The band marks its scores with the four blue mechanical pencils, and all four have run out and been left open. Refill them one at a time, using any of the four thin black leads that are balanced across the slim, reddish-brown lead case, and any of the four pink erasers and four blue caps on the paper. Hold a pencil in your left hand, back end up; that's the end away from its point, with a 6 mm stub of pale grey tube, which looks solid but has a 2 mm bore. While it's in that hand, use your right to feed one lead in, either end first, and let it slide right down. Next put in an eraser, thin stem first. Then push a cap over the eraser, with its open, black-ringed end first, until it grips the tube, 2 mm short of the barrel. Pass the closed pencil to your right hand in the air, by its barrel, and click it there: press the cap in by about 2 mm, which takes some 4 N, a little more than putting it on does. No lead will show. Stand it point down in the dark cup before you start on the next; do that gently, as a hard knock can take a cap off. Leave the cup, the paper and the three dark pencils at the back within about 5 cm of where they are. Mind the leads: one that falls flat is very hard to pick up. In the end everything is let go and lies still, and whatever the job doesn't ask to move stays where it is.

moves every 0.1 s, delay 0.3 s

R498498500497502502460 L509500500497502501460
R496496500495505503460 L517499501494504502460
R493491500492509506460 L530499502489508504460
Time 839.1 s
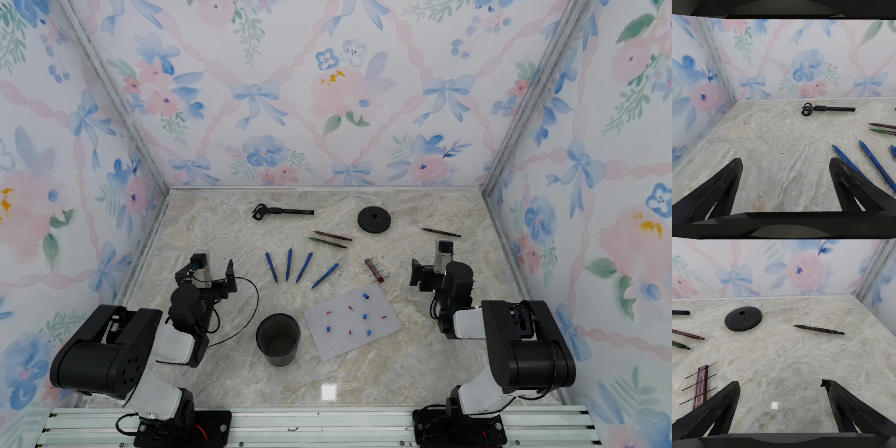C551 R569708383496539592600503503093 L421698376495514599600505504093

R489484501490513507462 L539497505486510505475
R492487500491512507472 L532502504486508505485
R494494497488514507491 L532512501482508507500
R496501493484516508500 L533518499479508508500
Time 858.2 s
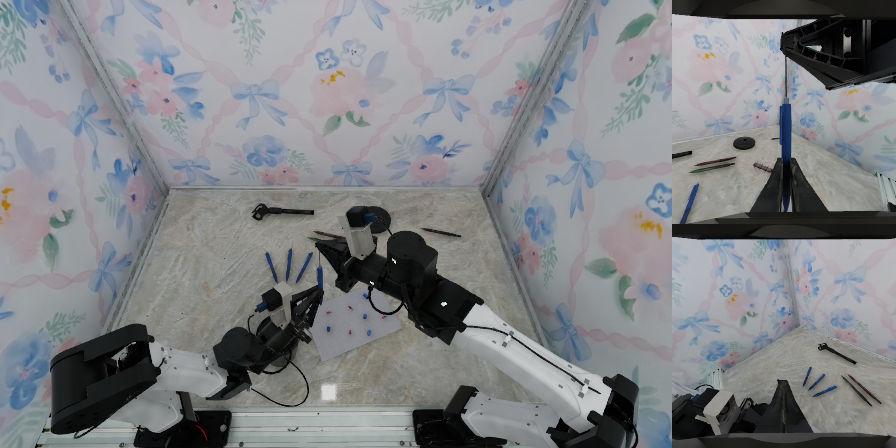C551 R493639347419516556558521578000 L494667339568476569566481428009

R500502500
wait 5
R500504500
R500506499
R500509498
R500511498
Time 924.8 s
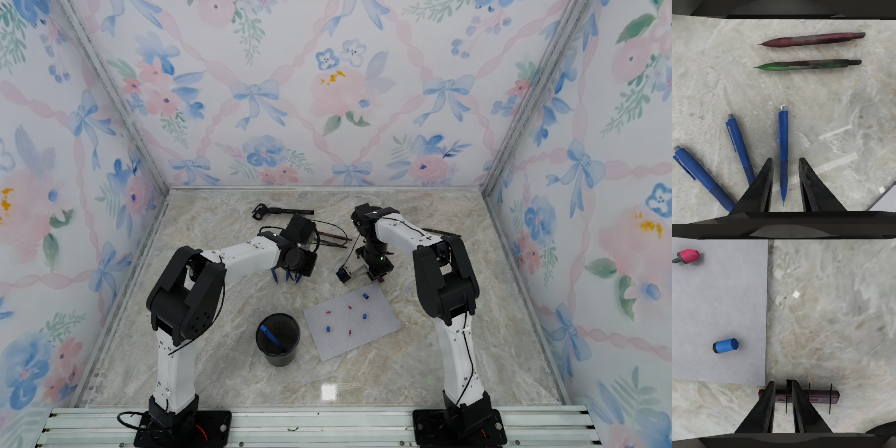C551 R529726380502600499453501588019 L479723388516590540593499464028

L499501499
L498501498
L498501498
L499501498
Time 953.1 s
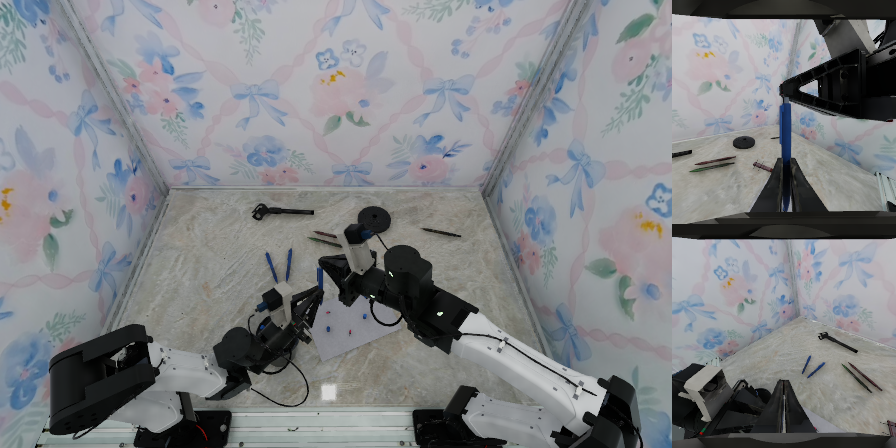C551 R493649345419521554558520579004 L494667339569476569566481428009

R501481500503501506497
R501481500503501506497
R501481500503501506497
R501481500503501506497
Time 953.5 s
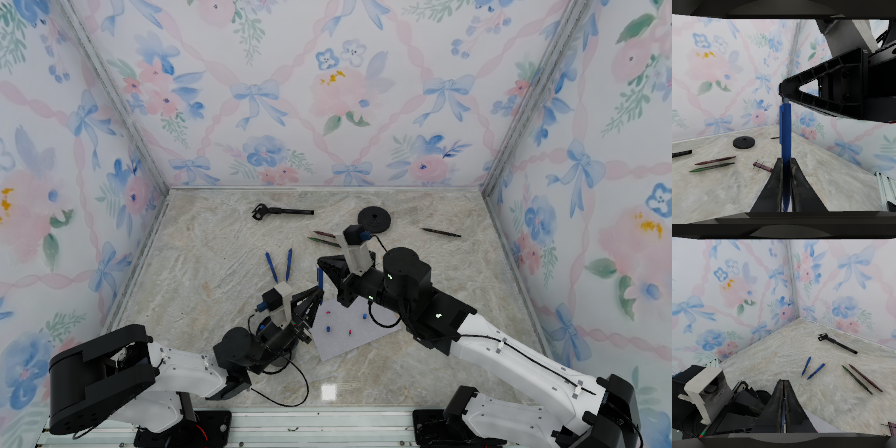C551 R493649345419521555558520579004 L494667339569476569566481428009

R501481500503501506497
R501483499502500505497
R501485499502500504497
R501488499502500503497
R501490499502500502497
R500492500
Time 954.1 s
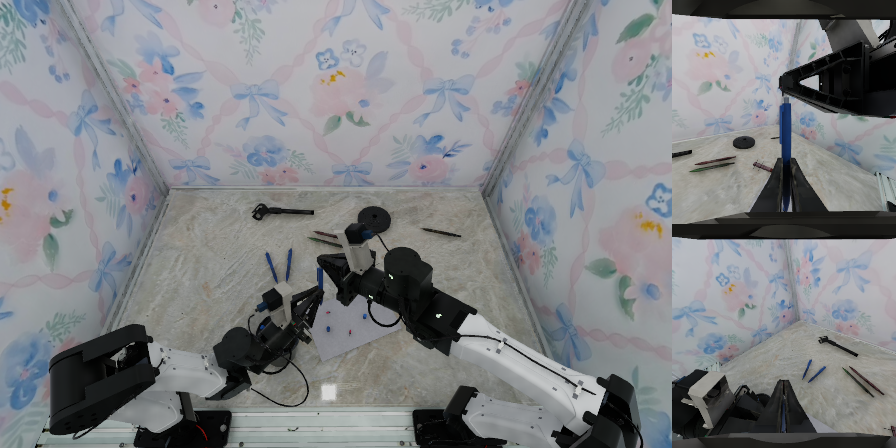C551 R493647345419517555558521579004 L494667339569476569566481428009

R500495500
R500497500
hold
hold
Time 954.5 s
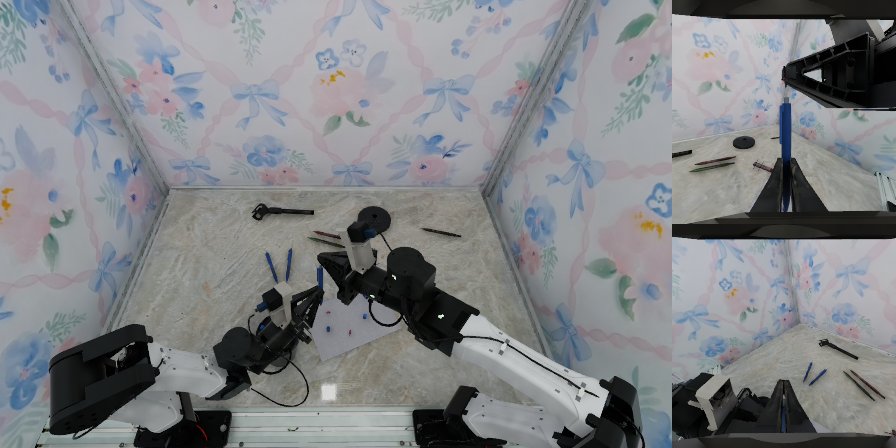C551 R493644344418515556558521579004 L494667339569476569566481428009

hold
R500502500
R501503499 L501500500
R501504499
R501506499
R501507499499500499497
R501509499
R501510499
R501510499
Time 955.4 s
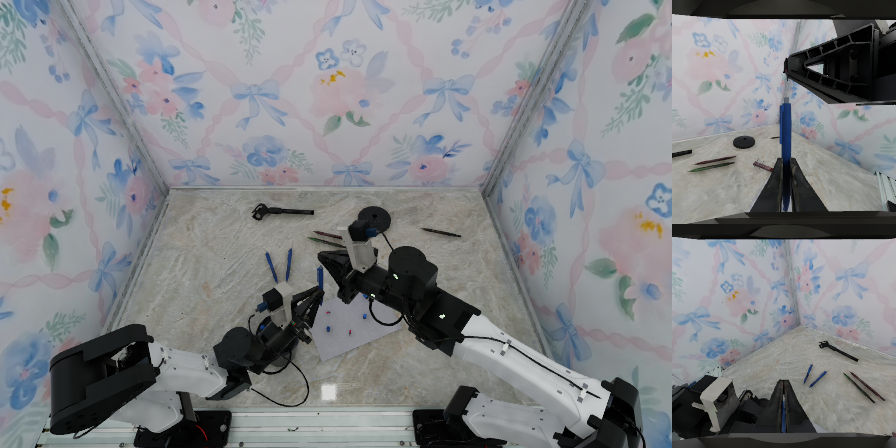C551 R493644344418514556558521579004 L494667339569477569566481428009

R500510500
R500511500
R500511500
R500510500
R500506500
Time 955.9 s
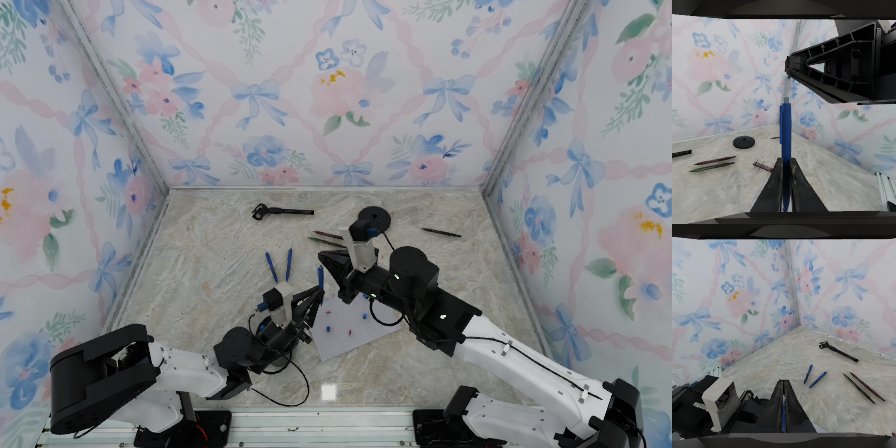C551 R494644344418514556558521579004 L494667339569477569566481428009

R500503500
hold
hold
hold
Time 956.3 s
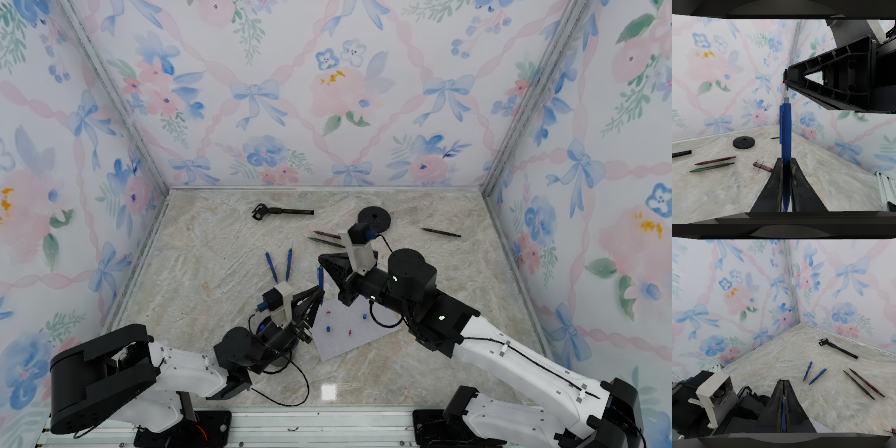C551 R494646344418516556558521579004 L494667339569476569566481428009

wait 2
R500501500499500499508
R500503500
R500504500
R500506500
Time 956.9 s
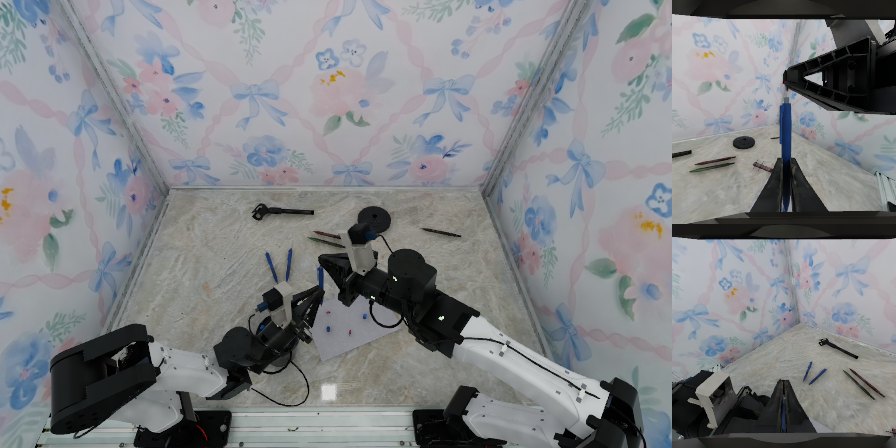C551 R494646344418516556558521579004 L494667339569476569566481428009

R500507500
R500507500
R500506500499500499500
R500506500
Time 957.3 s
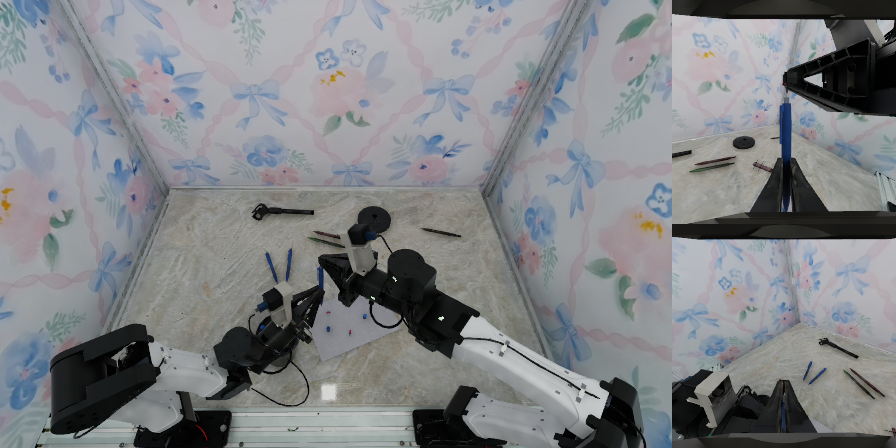C551 R494648344419517556558521579004 L494667339569476569566481428009

R500505500
R500504500
R501503500
R501503500
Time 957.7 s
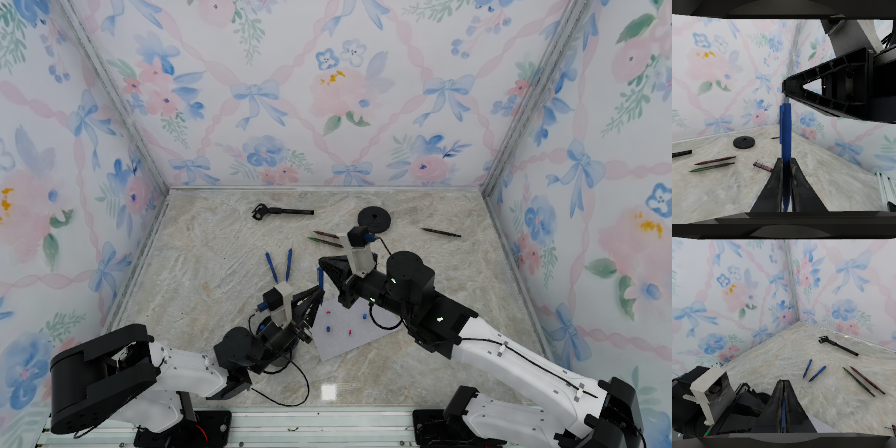C551 R494649344419517555558521579004 L494667339568477569566480428009

R501503500
R500503500
R500503500
R500503500
R500503500
R500503500
R500502500
R500502500
R500502500
R500502500499500499520
R500502500499500499520
R500501500499500499512
hold
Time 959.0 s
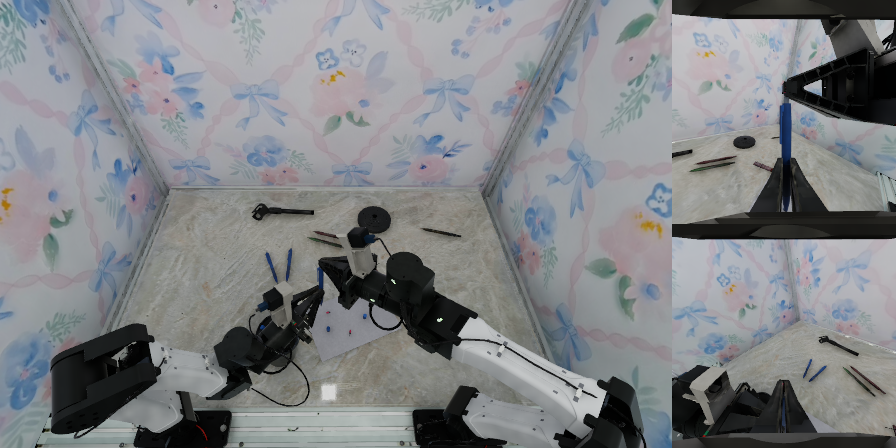C551 R494649344419517555558521579012 L494667339568477569566480428009

R500498501
R500497501
R500496501
R500496501
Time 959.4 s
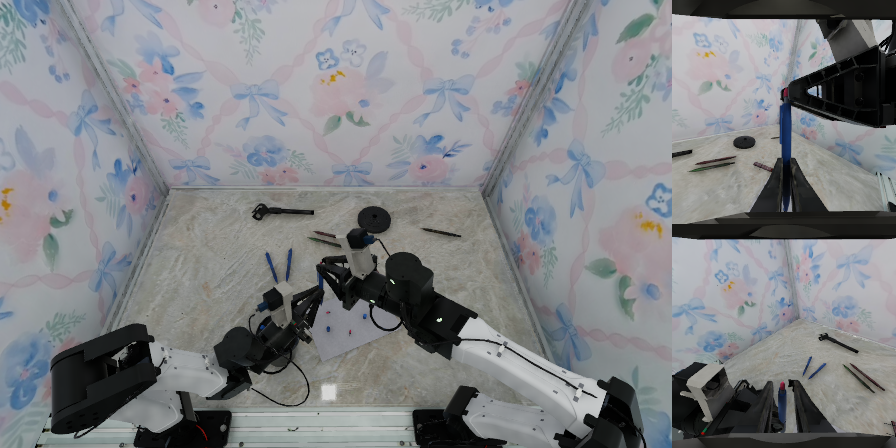C551 R494651344419519555558522578023 L494667339568477569566480428009

R504495498
R508494495500499499500
R519494490501499498500
R528493485501498497500
R537500485502497495500
R539514486501496493500
R535526488499495491500
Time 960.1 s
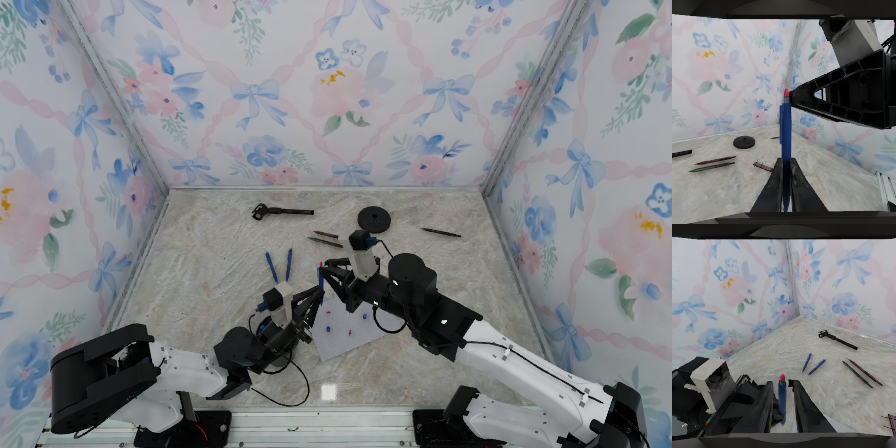C551 R500648341419520555559521578023 L494667339568477569566481428009

R529540491497493489500
R524544494497492490500
R521544495498492491500
R516545496499491492500
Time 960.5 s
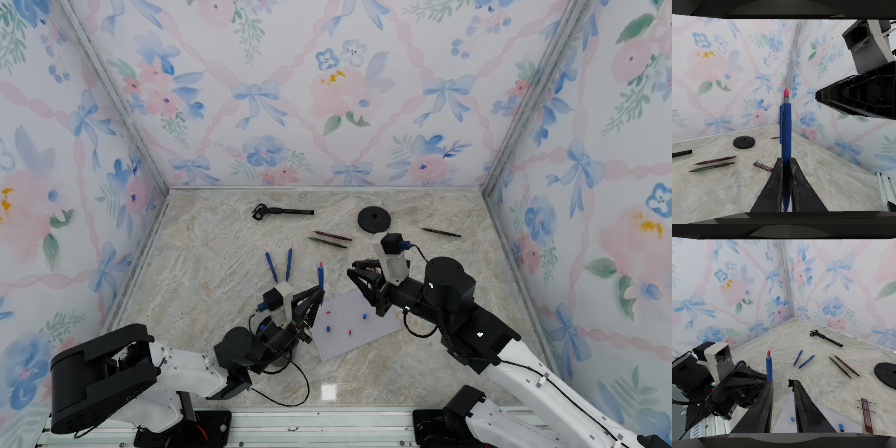C551 R511651340420522556560518578023 L494667339569477569566481428009

R513542498501490492500
R511540500501491493500
R509540502502491494500
R506540503503491494500
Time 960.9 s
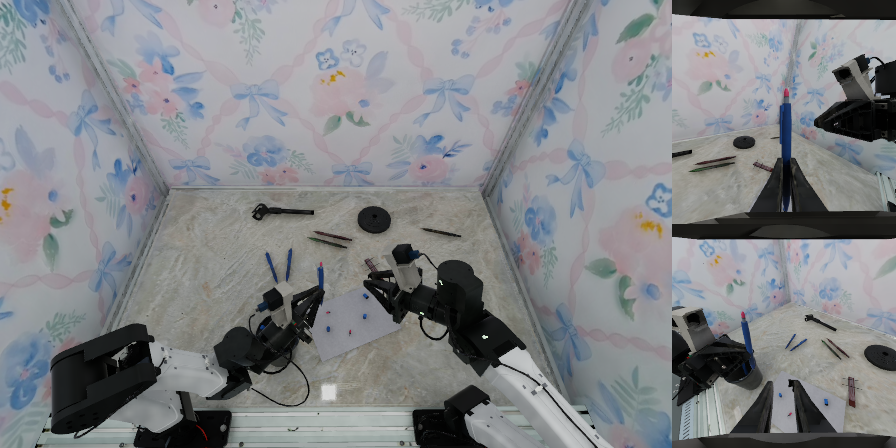C551 R519665341421532553560516579023 L494667339569477569566481428009

R505538504504491495500
R503537505505492495500
R502537506505492495500
R501534506506492495500
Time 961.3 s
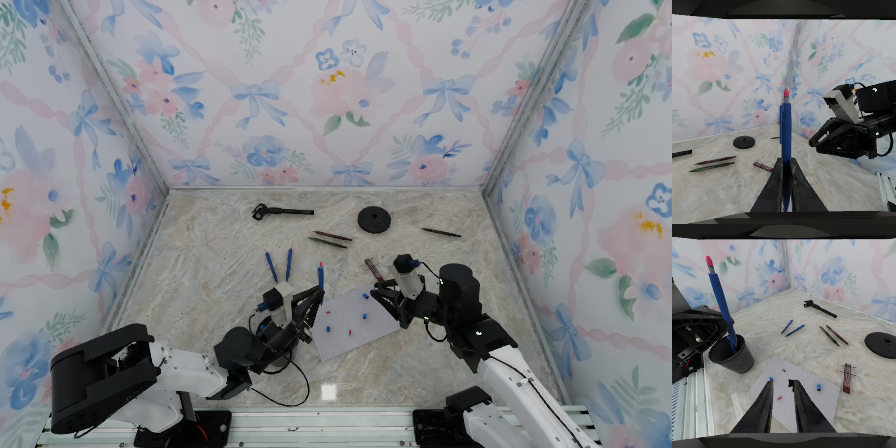C551 R523678343422539549557514581023 L494667339569477569566481428009

R500534507506493495500
R499537507507493495500
R498535506507494495500
R497534506507494496500
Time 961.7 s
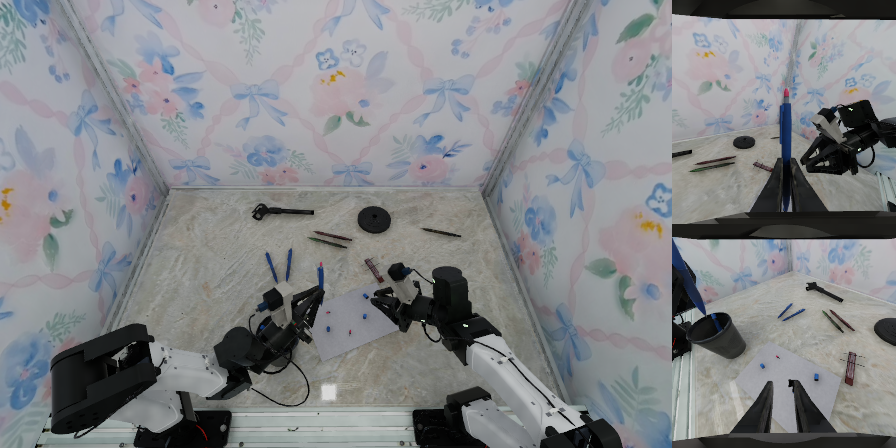C551 R525693346422545545554512583023 L494667339568477569566481428009

R496529506507495496500
R495525506507495497500
R496520505507496497500
R497513504507497498500
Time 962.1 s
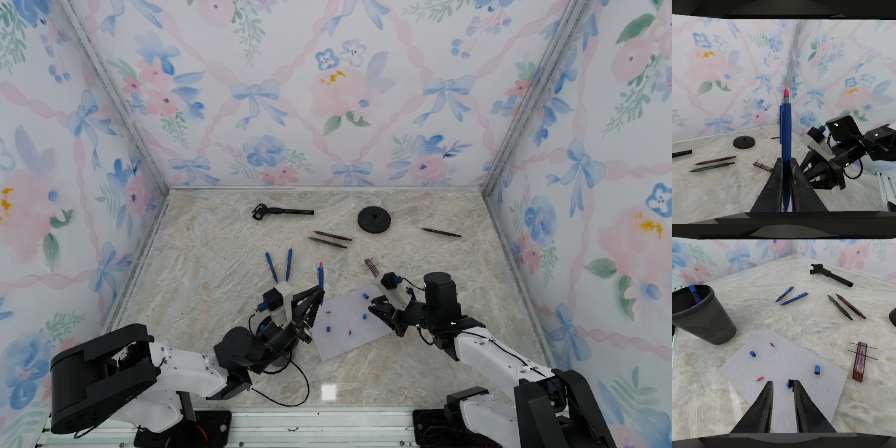C551 R524707347424550541551509585023 L494667339568477569566481428009

R496510502506497498500
R496510500505497498500
R496512498503497498500
R497512497502497498500
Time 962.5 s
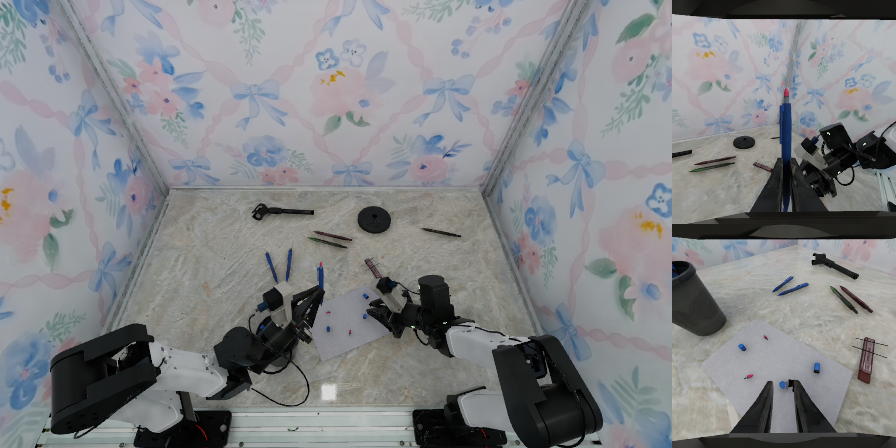C551 R524712349424550541550505586023 L494667339568477569566481428009

R497511496502498498500
R497511496502498498500
R496512496502498498500
R497510496
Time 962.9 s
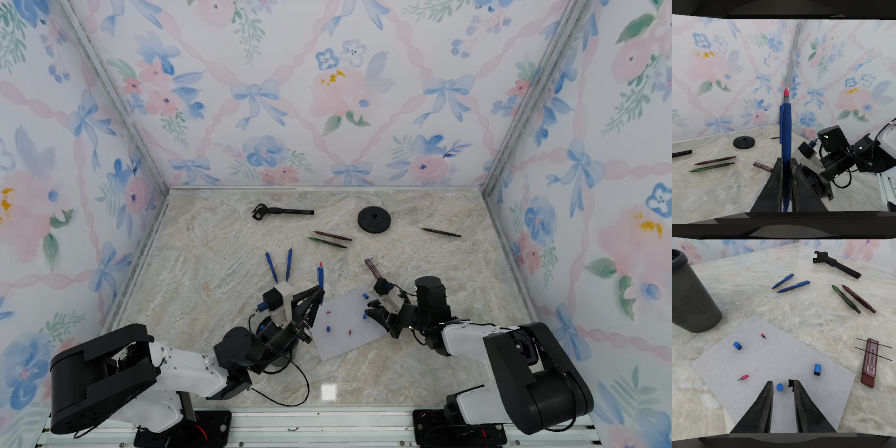C551 R523715350425551541550503587023 L494667339568477569566481428009

R498507496
R499504496
R499503496
R499504495
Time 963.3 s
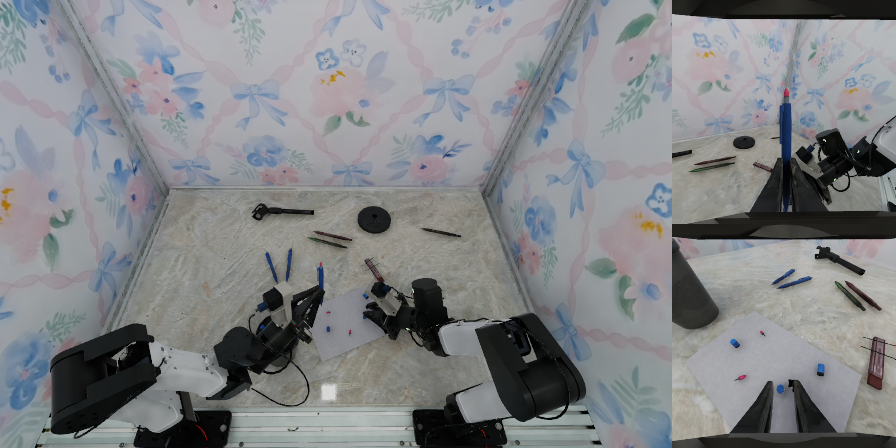C551 R522717350425552541549502587023 L494667339568477569566481428009

R499505494
R500505495
R500503497
hold
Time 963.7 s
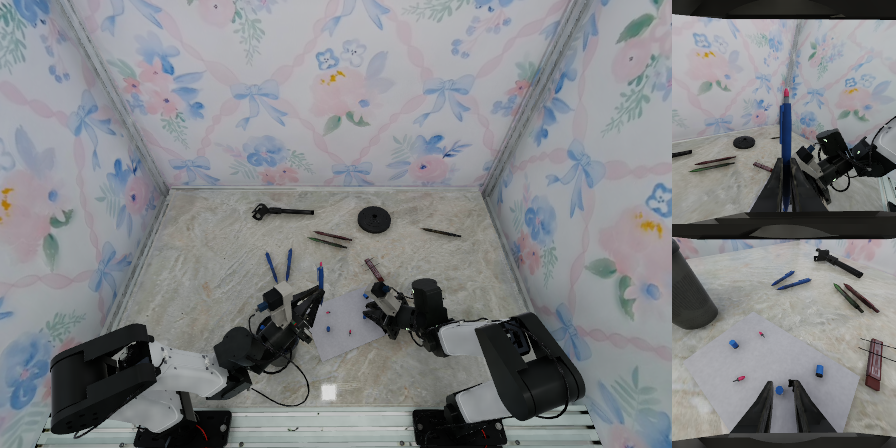C551 R522717350425551542549501587023 L494667339568477569566481428009

hold
hold
R498502499
R497505500
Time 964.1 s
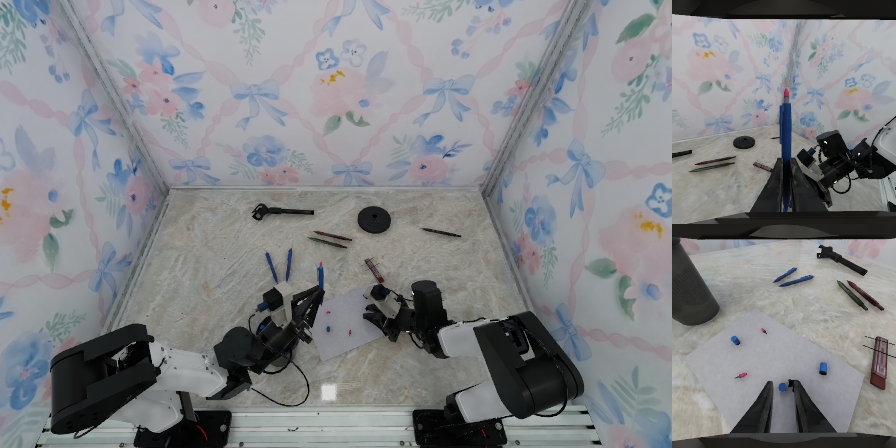C551 R522718349425552541548501588023 L494667339568477569566481428009

R498508499
R499509500
R500505501
R499504502
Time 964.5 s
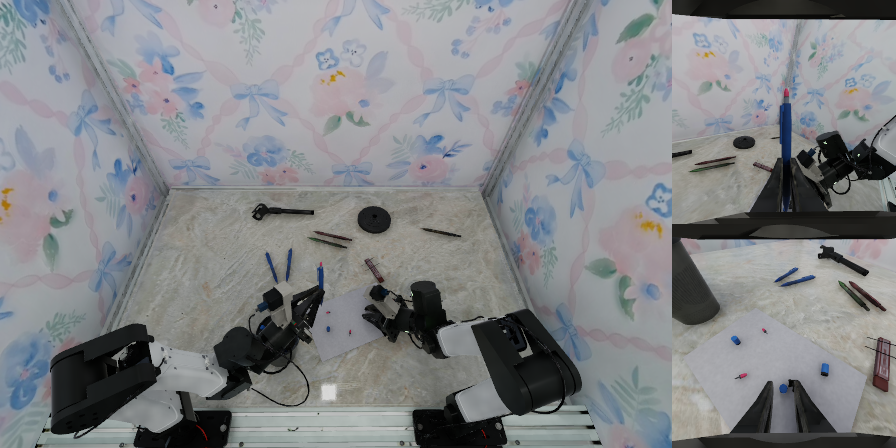C551 R522720349425552540547501588023 L494667339568477569566481428009

R499504502
R500507501
R500506501
R500502502
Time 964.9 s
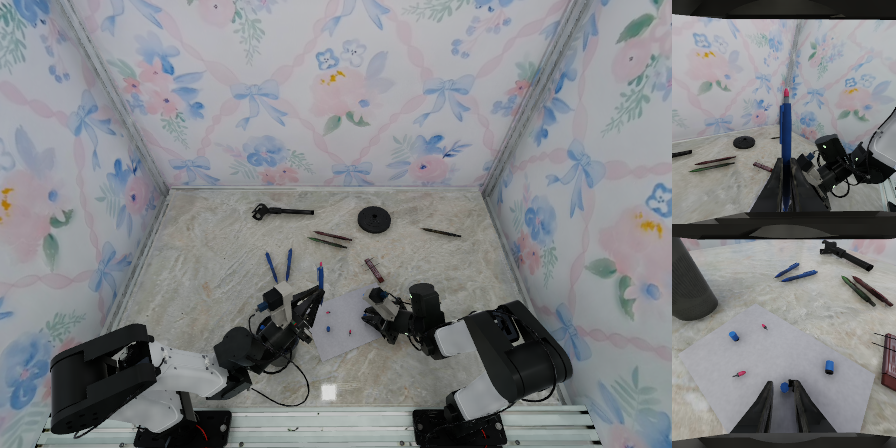C551 R522722349425552540547501588023 L494667339568477569566481428009

R500499503
R500499502
hold
hold
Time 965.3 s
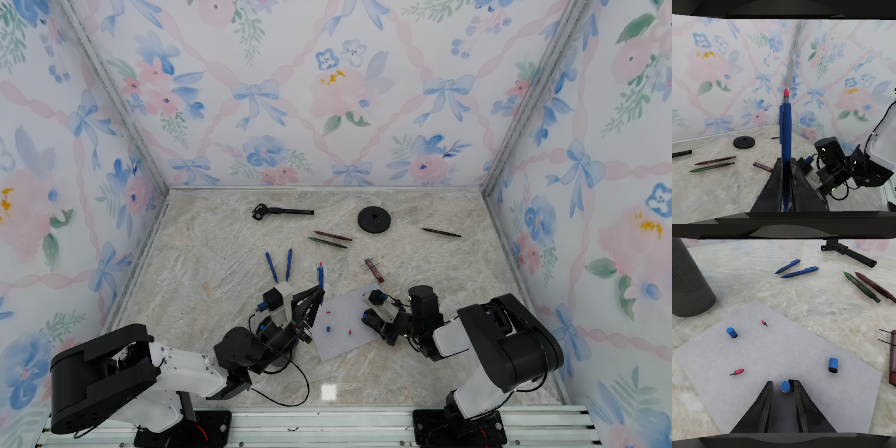C551 R522723348425552540547500588023 L494667339568477569566481428009

hold
hold
R500501500499501500476
R500500500499501500476
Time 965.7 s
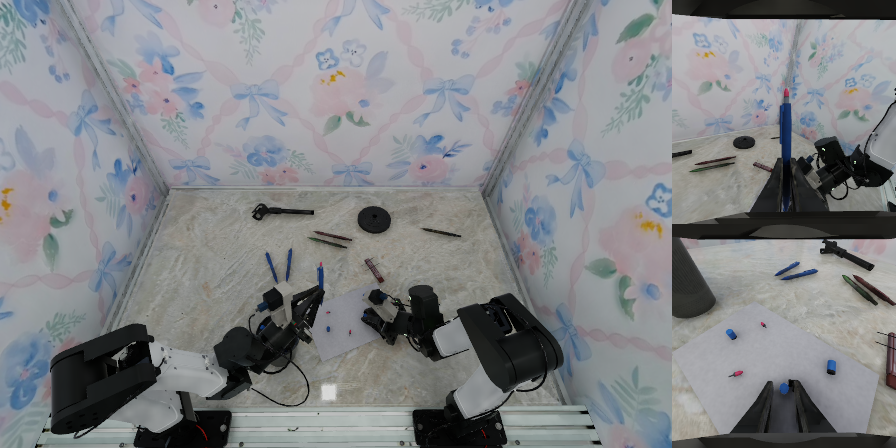C551 R521723349424551541547500588023 L494667339568477569566481428009

R500500500499501500492
R500500500500500500492
R500500500500500500492
hold
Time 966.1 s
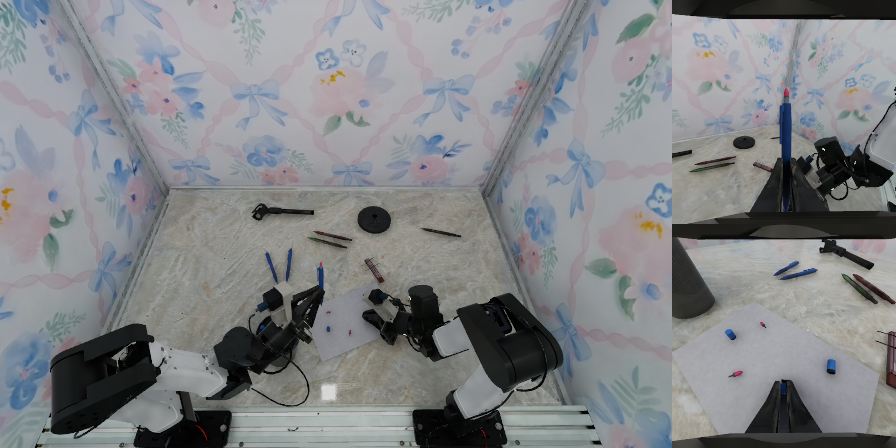C551 R521723349425552541548501588009 L494667339568477569566481428009

hold
R500493500
R500486500
R503471500499500500492
R506459501498501500492
R508446500495502500492
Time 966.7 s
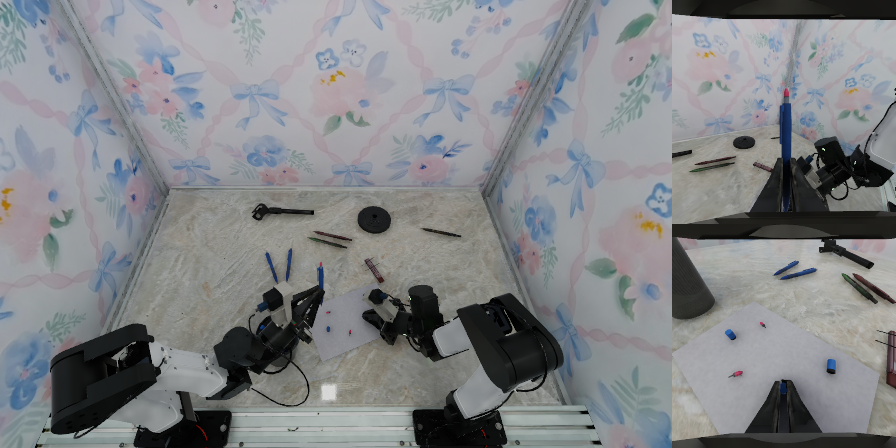C551 R522723348425552541548501588009 L494667339568477569566481428009

R509442496491502499492
R509443490488502499492
R507445485485502498492
R504448481483502499492
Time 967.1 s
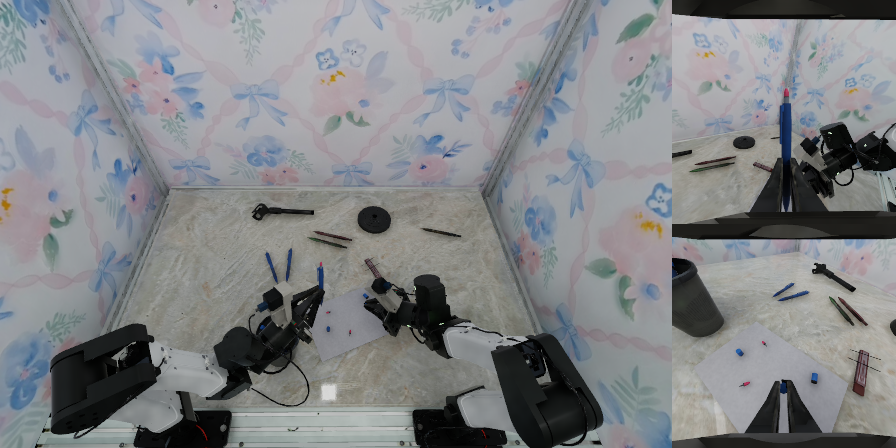C551 R522700351425548545550497587009 L494667339568477569566481428009

R502446481483502499492
R499445482484503499492
R495443482485503498492
R490443482487503498492
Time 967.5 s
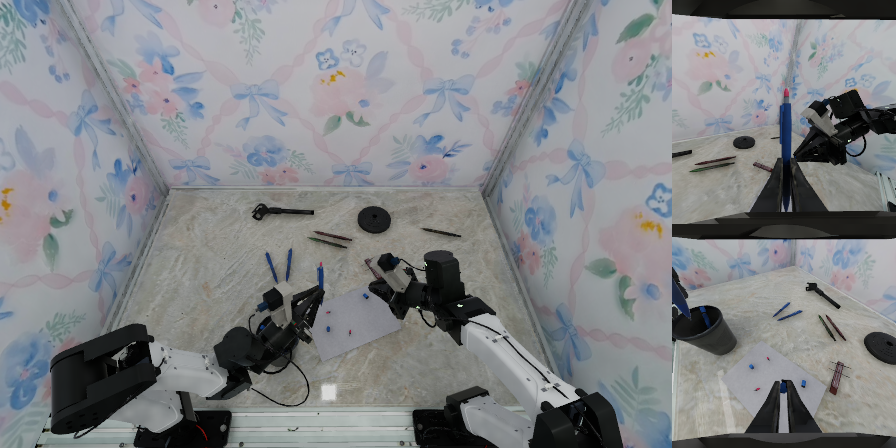C551 R522679350426551543552504585009 L494667339568477569566481428009

R487443484487504498492
R482448487487505498492
R479450489487505497492
R474459492488506497492
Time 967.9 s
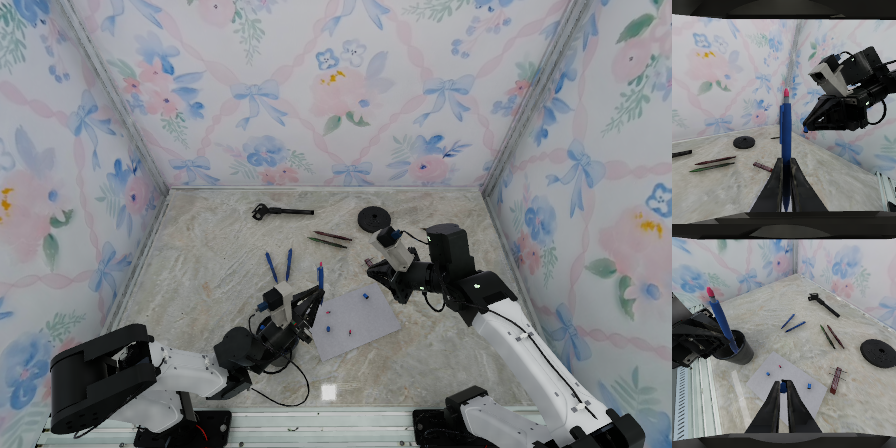C551 R518660347425553540552509585009 L494667339568477569566481428009

R472465495489507498492
R473480499491507498492
R477489503493507498492
R486494504495506498492
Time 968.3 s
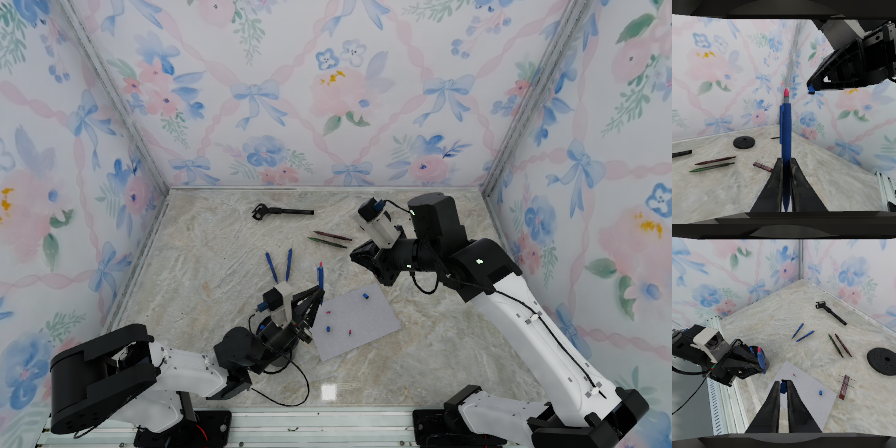C551 R506643345426557535552516584009 L494667339568477569566481428009

R488495505497505499492
R490494505498504500492
R490494504499503500492
R492496502
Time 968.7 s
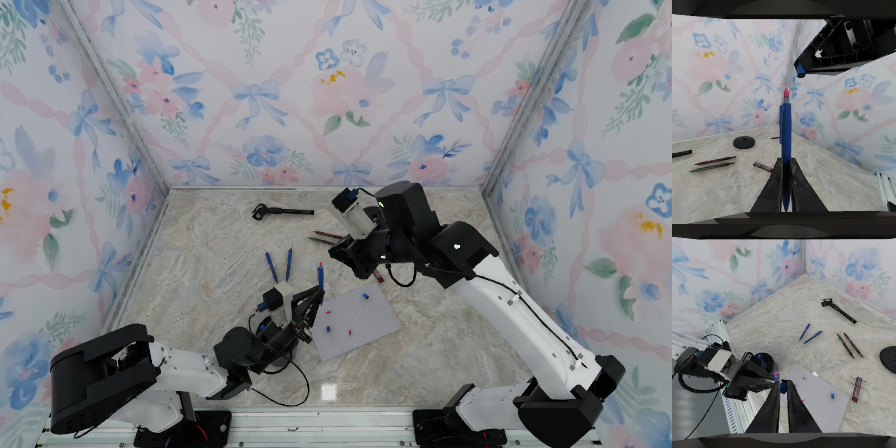C551 R498642346429561534556520580009 L494667339568477569566481428009

R494497500
R495497499
R496497500
R497499500502501502492
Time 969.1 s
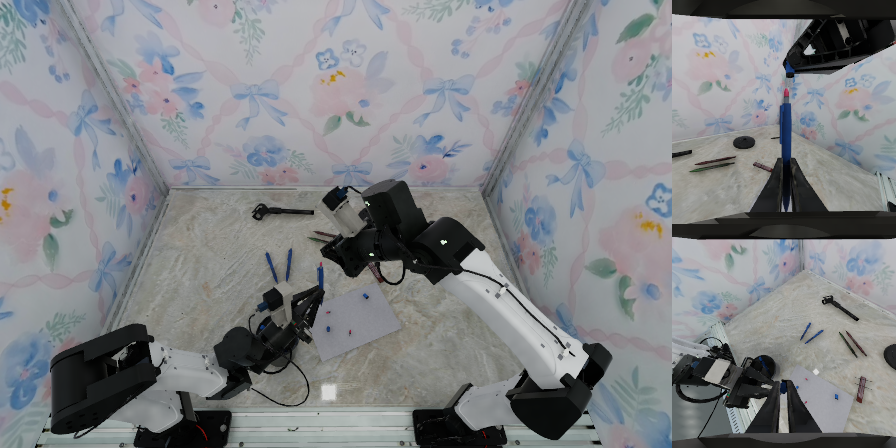C551 R495643346430563534557521579009 L494667339568477569566481428009

R497501500502501502492
R497499499502501502492
R498494499503501503492
R499489500504501503492
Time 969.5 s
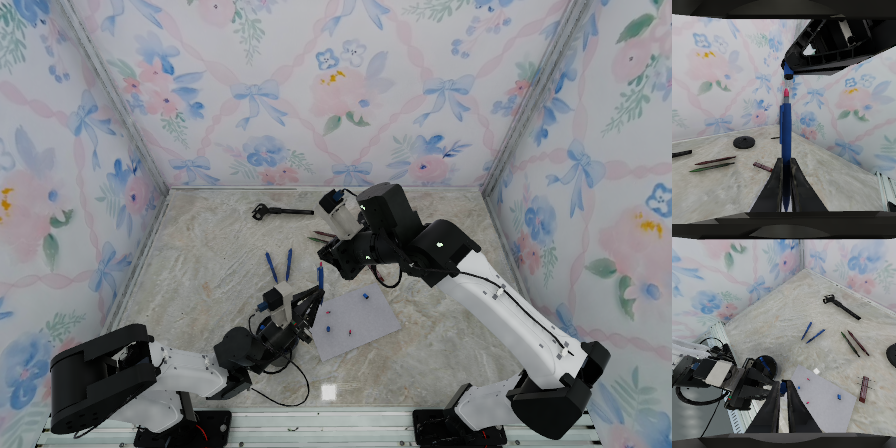C551 R494645345431564533558522579009 L494667339568477569566481428009

R501490500504501503492
R502489500504501503492
R502489500503500503492
R502489500503500503492
